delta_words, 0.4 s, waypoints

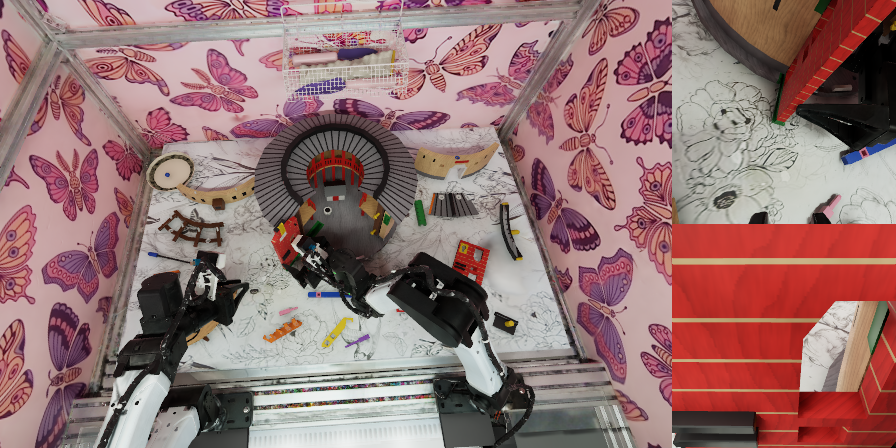R -114 809 313, -81 27 52, 54 0 84, 80. L -221 727 206, 49 60 63, 87 -34 -36, 19. Camera 869, -1 90 44, 100 1 0

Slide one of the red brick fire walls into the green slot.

R left 2 down 1 near 6 tipaway 1 cw 2 close 40 L right 0 tipaway 0 close 1
